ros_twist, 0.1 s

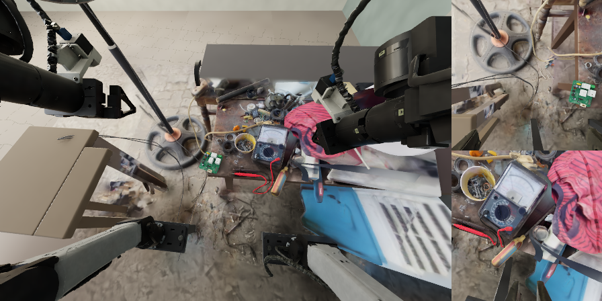R 265 -219 263, 37 7 -92, 35 -93 7, 16. L 277 278 318, 48 0 -88, 2 -100 1, 93. Camera 66 -18 574, 43 7 -90, 9 -100 -3

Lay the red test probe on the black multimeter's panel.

right_twist: {linear: {x: -0.017, y: 0.061, z: -0.062}, angular: {x: -0.07, y: 0.16, z: 0.34}}
right_gripper: {position: 0.016}
left_twist: {linear: {x: 0.000, y: 0.000, z: 0.000}, angular: {x: 0.00, y: 0.00, z: 0.00}}
left_gripper: {position: 0.093}
